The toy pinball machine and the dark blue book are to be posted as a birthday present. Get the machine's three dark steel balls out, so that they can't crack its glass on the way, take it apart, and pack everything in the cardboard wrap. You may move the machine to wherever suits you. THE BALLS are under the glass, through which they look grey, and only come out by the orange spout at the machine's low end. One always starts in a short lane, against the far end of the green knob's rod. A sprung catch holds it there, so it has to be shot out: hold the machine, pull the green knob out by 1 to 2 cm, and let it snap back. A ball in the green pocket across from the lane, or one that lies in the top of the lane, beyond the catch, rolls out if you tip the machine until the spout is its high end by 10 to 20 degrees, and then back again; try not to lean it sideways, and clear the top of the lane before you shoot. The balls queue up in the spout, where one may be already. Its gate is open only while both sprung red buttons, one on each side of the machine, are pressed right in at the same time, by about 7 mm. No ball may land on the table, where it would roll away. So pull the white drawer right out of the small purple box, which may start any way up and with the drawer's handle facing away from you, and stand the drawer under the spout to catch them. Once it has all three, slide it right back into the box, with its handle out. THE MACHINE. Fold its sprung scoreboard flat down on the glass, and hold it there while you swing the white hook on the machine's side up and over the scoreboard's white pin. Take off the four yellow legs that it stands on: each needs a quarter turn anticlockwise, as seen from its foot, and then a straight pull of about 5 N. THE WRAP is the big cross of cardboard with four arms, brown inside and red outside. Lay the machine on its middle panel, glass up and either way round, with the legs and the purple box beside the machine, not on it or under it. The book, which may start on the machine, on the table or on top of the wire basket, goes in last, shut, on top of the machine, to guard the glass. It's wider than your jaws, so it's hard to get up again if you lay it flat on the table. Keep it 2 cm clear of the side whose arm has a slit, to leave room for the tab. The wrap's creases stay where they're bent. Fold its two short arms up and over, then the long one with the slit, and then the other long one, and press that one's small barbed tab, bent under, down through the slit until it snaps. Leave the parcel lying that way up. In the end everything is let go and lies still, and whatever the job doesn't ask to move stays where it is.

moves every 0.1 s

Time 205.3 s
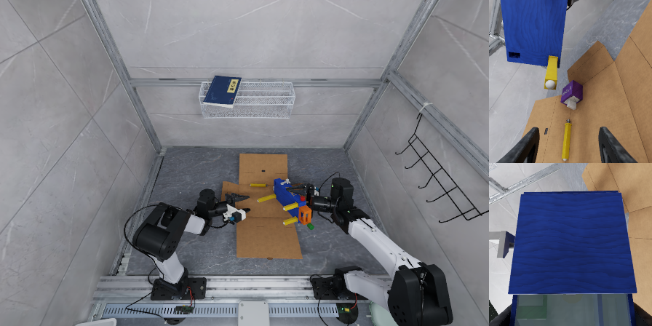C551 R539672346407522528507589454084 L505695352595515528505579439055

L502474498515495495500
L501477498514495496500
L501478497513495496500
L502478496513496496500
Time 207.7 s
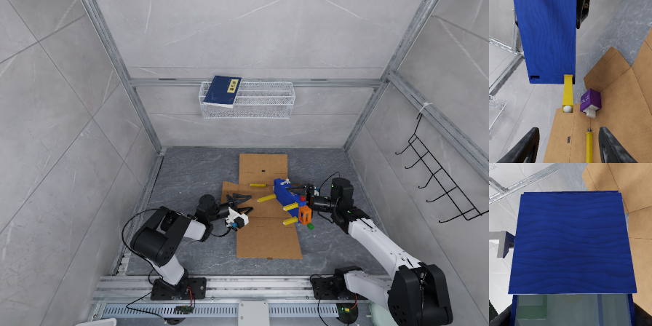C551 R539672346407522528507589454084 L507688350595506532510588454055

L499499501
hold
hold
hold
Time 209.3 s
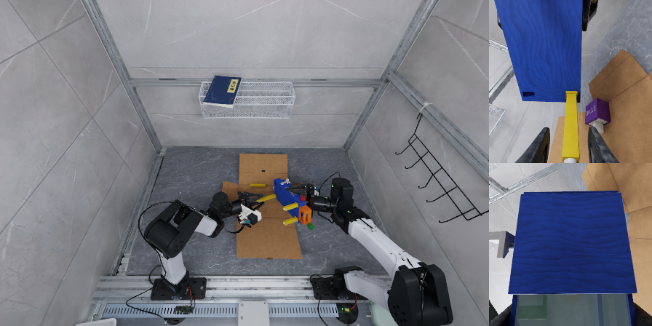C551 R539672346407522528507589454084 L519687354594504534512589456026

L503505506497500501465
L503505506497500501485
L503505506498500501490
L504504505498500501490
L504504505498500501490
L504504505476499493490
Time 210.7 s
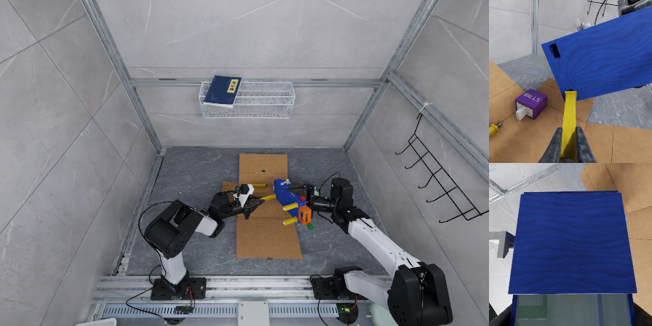C551 R539672346407523528508588454084 L519688353595505532532473409011

R500498500 L484500499463499487490
R500498500 L476500495482500494490
R500498501 L469500493491499497490
R501499502 L473502509500504503490
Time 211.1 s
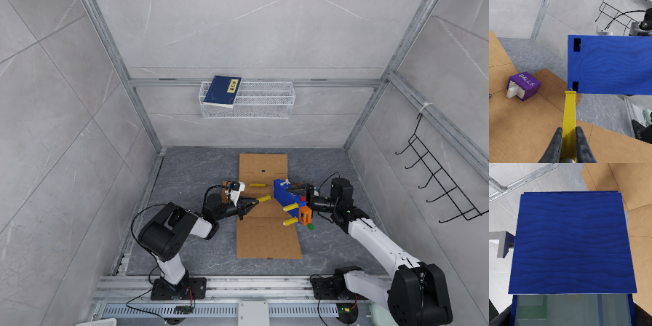C551 R539672346406522527508588454084 L513688352595505532531451418011

R501499502 L480501524507510508490
L490502535513516512490
L495508538516520515490
L500518519509517513490
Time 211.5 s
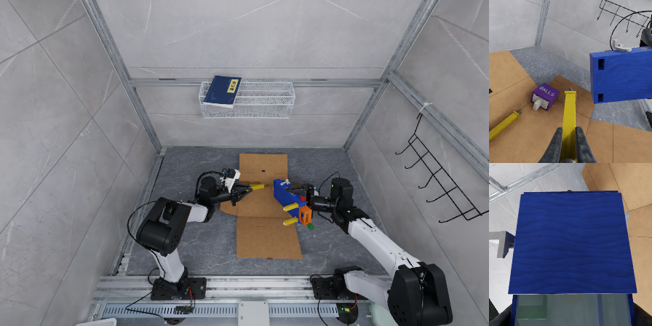C551 R539672346406522527508589454084 L507685366596509526528465411011

L502529515507518514490
L503533517508519515490
L503525518507516511490
L502527519508515511490
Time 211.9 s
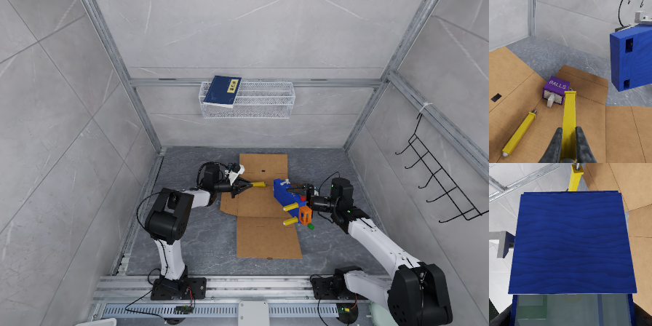C551 R539672346406522527507589454084 L508691374597519515520477405011

L504533517508517512490
L506530516507516511490
L507533516507515511490
L507535512506515511490
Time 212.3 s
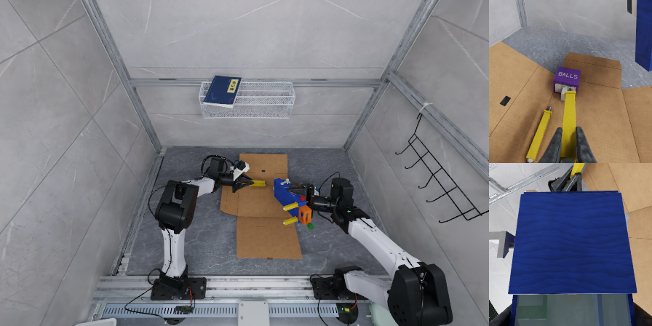C551 R539672346406522528507589454084 L510697381596528508512488401012

L509535514506515510490
L507535508504513508490
L505534501501511507490
L503530498500509506490
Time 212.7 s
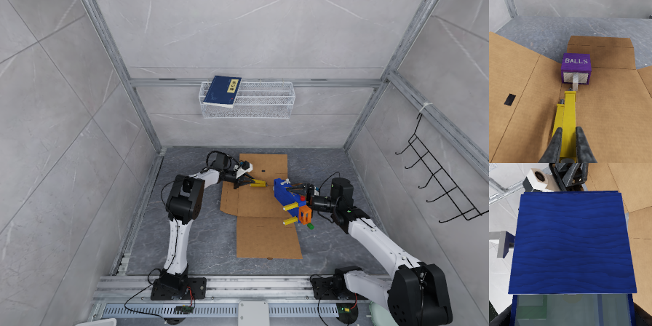C551 R539672346407522528507589454084 L512706389593537500501497400012

L504525498500507504490
L504520497499506503490
L504517496498505502490
L503516496498504501490
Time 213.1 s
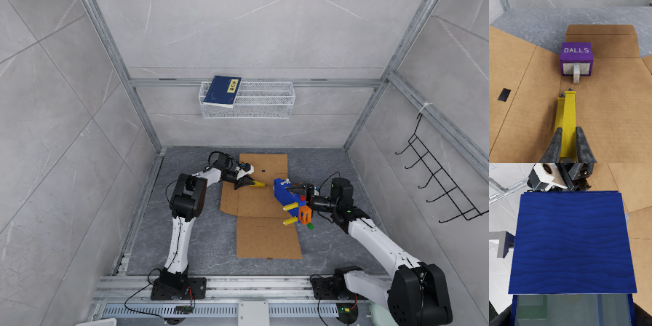C551 R539672346407522528507589454084 L512711390592539498498499400012

L502516495497503501490
L502517495497503501490
L502518495497503500490
L502517495497503500490
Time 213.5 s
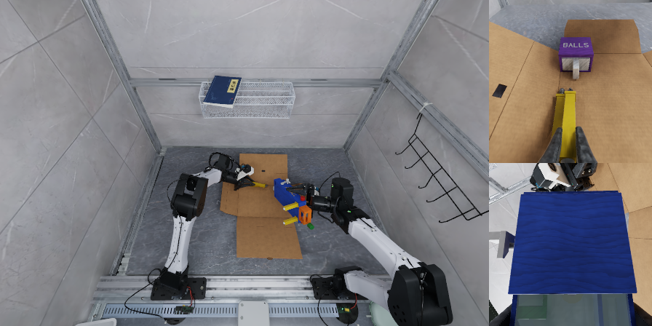C551 R539672346407522528507589454084 L512713389592540497497499400012

L502513495497502500490
L503509496498502500490
L503508496
L502508495498502500490
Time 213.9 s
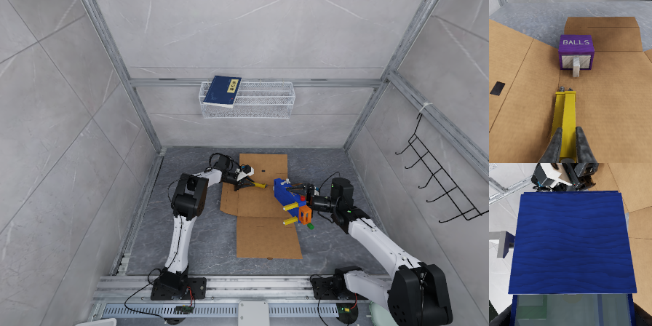C551 R539672346407522528507589454084 L512714390591540497497499400012

L502508495497502500490
L502508495497502500490
L502508494497502500490
L502508495497502500490
L502508495497502500490
L502509494497502500490
L502508495497502500490
L502508494497502500490
L502508494497502500490
L502508495497502500490
L502508494497502500490
L502508495497502500490
L502508495497502500490
L502508494497502500490
L502508494497502500490
L502508494497502500490
L502508495497502500490
L502508495497502500490
L502508495497502500490
L502508495497502500490
L502508495497502500490
L501507495498502500490
L501502497
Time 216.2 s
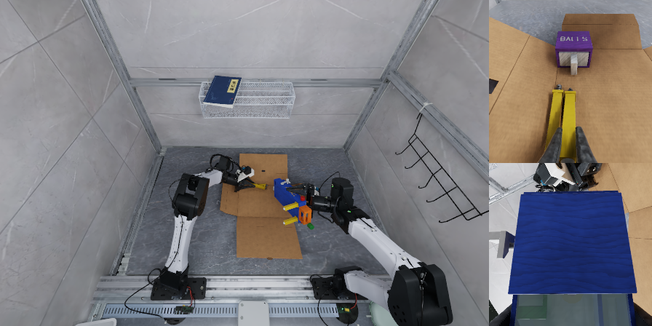C551 R539672346407522528507589454084 L513716389591540496496498400012

L500501498
L500501498
L501503498
L501505497
L501505497
L501505497
L501505497498501499516
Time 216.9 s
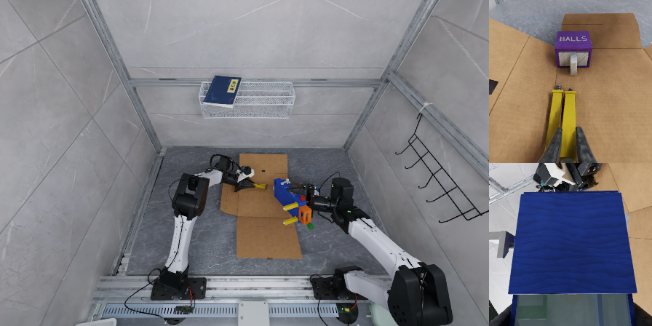C551 R539672346407522528507589454084 L513716389591540496496499400012

L501505497498501499516
L500504498498501500513
L500500499
L500496500
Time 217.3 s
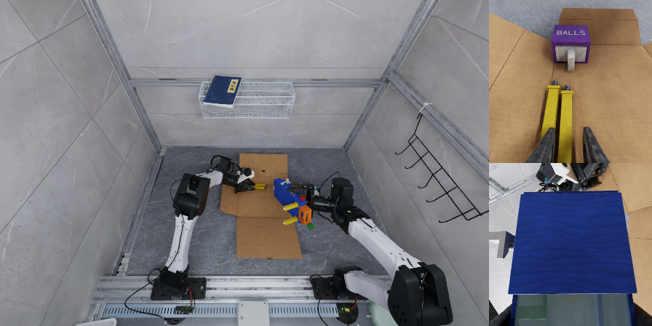C551 R539672346407522528507589454084 L513718388591541494495497400026

L500495500
L491486501
L482476502
L476463496503500498500
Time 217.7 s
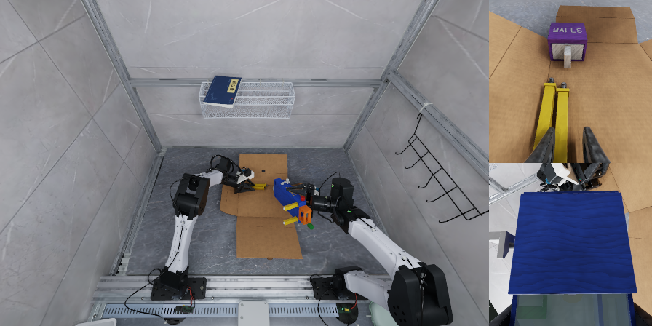C551 R539672346407522528507589454084 L511719387590542493494495400026

L474449491507499497500
L481435475515499495500
L492425461522499494500
L500424456527499493529
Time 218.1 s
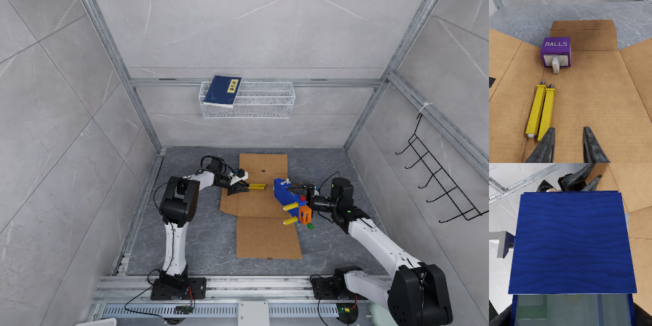C551 R539672346407522528507589454084 L504708380591542497497501400026

L506427459531498493529
L509434463532497494515
L509439464531495495500
L510442465531494494500
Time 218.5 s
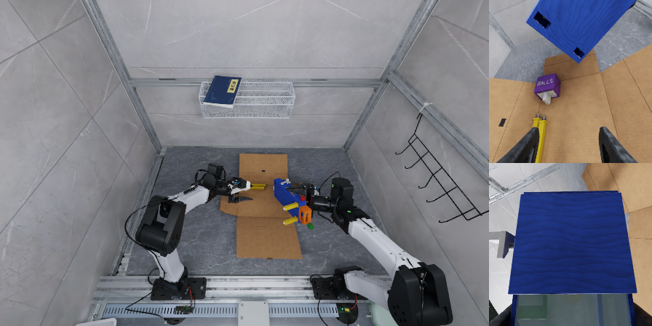C551 R539672346407522528507589454084 L508689361593536507495531405055

L511443466531493494500
L512445466531493494500
L512445467531492494500
L513448468531491493500
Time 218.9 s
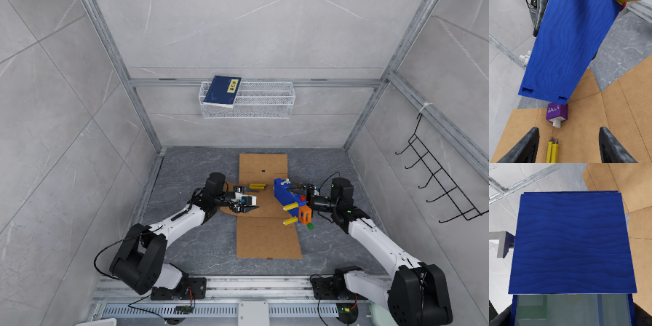C551 R539672346407522528507589454084 L513677347594530515496553415055

L514451468530490493500
L513456473528490493500
L511461479526490493500
L507466487523489493500
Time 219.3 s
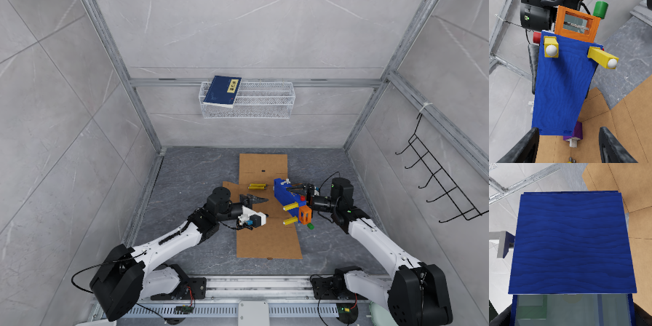C551 R539672346407522528507589454084 L521667332595521522499574433055

L502473497517490494500
L500474499515490494500
L500474498514491493500
L500473495514493493500
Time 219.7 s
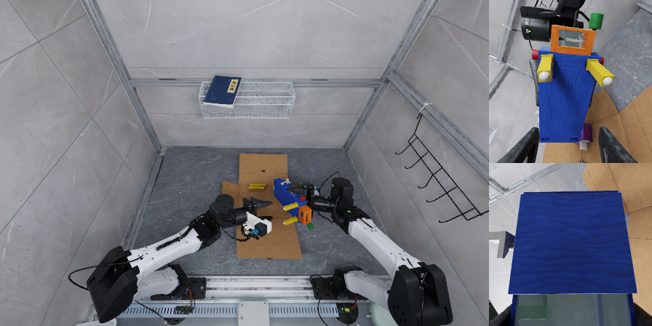C551 R539672346407522528507589454084 L523665329595518527501581441055

L500473494513494493500
L498474498512494492500
L497475499511494492500
L497475499510494492500
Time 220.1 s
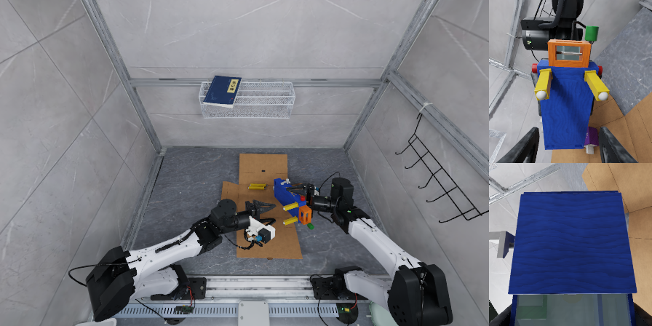C551 R539672346407522528507589454084 L525663326594516529502584446055

L497474498510495492500
L497473498510495492500
L495475500509495492500
L494476502507495492500
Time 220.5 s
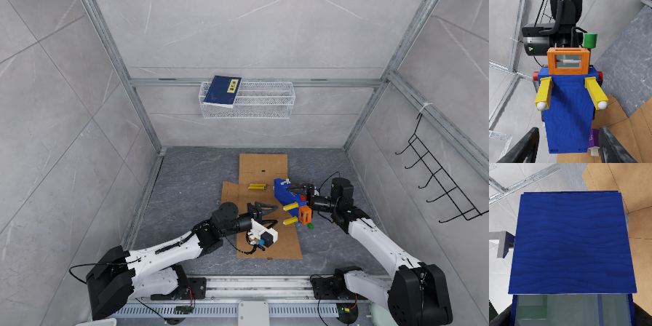C551 R539672346407522528507589454084 L527662325594514530503587451055

L493477503506495492500
L493478503505496492500
L493478502505496492500
L493478502505497492500
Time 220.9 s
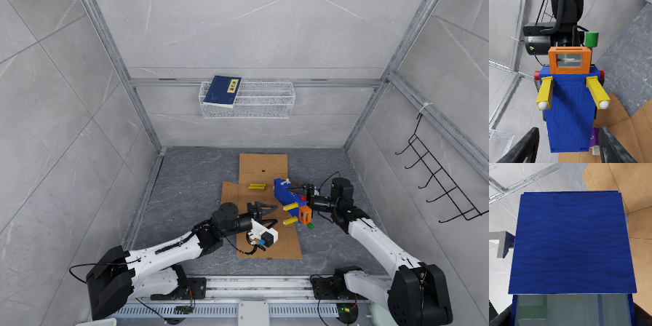C551 R539672346407522528507589454084 L527662325594514531503587451055

L493478502505497492500
L493478502505497492500
L493478502505497492500
L493479502504497492500
L493479502504497492500
L493479502504497492500
L493479502504497492500
L493479502504497492500
L494481502504497493500
L496486502503498495500
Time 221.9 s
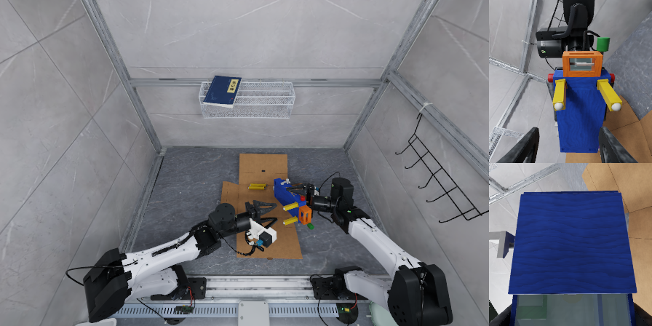C551 R539672346407522528507589454084 L526658325594508533508589455055

L498493502501498497500
L499498502
hold
L499500502
